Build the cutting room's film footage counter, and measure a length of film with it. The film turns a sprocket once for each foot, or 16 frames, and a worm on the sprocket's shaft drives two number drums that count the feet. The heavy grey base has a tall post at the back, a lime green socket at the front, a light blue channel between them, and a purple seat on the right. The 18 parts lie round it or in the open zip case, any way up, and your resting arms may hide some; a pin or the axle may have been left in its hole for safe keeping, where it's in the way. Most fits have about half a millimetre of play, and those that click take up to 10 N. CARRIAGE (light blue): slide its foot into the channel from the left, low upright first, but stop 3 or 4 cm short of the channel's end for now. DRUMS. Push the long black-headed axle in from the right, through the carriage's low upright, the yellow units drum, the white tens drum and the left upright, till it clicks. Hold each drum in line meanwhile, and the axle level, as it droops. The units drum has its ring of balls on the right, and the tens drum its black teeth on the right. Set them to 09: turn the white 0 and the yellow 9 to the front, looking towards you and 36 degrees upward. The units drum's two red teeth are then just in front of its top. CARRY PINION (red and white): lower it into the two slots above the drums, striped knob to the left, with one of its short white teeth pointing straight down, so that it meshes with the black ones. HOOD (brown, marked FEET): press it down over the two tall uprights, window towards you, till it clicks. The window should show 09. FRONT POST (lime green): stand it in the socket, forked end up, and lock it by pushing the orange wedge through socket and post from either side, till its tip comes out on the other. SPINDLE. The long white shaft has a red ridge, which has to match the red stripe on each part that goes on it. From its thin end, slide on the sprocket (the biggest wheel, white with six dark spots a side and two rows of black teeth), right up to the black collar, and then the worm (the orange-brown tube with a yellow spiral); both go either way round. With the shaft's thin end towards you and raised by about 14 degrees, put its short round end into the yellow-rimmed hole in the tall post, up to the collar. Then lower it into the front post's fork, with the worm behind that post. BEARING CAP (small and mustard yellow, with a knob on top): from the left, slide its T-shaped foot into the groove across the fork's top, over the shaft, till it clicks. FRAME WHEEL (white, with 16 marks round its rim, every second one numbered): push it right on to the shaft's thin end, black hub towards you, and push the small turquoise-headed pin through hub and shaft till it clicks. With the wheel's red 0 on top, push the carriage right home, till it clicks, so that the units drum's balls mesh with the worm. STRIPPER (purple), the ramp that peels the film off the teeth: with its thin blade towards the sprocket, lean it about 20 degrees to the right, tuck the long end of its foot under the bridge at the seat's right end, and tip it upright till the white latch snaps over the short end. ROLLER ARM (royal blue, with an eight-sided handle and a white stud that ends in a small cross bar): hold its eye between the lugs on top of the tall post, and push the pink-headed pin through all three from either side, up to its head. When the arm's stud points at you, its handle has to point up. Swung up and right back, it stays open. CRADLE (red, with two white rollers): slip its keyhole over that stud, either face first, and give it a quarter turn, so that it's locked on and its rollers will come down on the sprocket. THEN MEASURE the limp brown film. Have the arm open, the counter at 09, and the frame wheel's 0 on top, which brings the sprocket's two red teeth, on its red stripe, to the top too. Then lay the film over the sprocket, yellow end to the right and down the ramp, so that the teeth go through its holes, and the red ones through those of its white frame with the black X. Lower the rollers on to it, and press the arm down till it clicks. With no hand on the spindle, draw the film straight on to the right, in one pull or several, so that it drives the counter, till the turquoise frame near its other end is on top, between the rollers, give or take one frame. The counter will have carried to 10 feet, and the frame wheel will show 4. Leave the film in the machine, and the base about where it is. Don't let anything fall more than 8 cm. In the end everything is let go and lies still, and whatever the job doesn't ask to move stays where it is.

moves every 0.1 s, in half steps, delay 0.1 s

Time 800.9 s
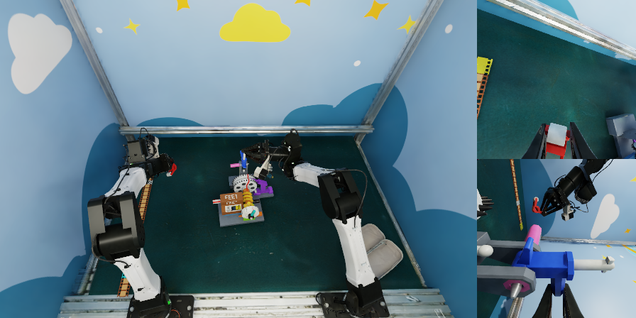C552 R510682406400497504503400492012 L442694403528567569590458505024

R499496502510504500490 L569418492502502477490
R499496502510504500490 L570418491500502476490
R499496502510504500490 L582414492500504473490
R499496502510504500490 L569418492502504480490
R499496502510504500490 L569416490502504477490
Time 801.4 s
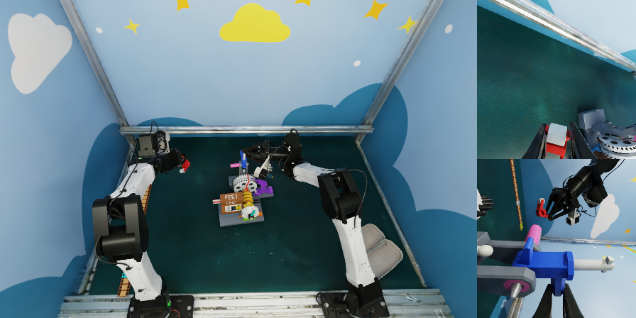C552 R510682406400497504503400492012 L456688403539564566584446503024

R499496502510504500490 L570416488500502476490
R499496502510504500490 L581410489500504473490
R499496502510504500490 L570416491502504477490
R499496502510504500490 L571414489501504474490
R499496502510504500490 L570414488500504473490
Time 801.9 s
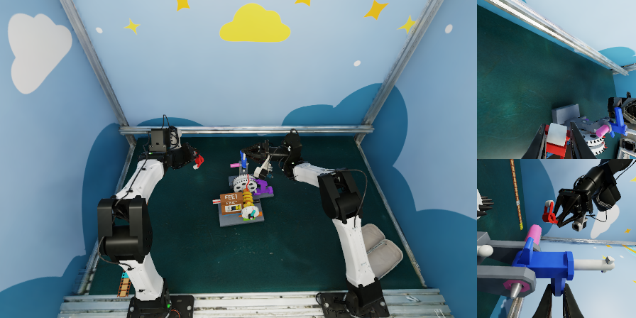C552 R510682406400497504503400492012 L469682403548561563577436502024

R499496502510504500490 L582410487499504470490
R499496502510504500490 L570416488501504474490
R499496502510504500490 L571420486500506473490
R499496502510504500490 L571418489499506470490
R499496502510504500490 L582410492500506466490
